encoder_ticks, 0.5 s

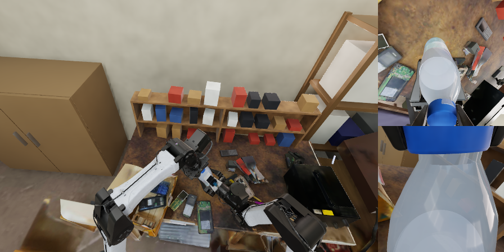R joints 37 109 36 70 -10 -26, 364 -3 133, 69 72 -6, 68 -61 42, 64. L joints -40 106 109 -67 4 -87, 333 20 227, 30 -34 -89, 66 -61 45, 31. Camera -59 60 881, 70 3 -72, 7 -100 3
2466,3291,2457,2843,1936,1754,64,1594,3251,3292,1284,2095,1053,31

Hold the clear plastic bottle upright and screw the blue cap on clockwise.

2464,3287,2456,2881,1912,1756,23,1596,3261,3289,1293,2103,1528,25
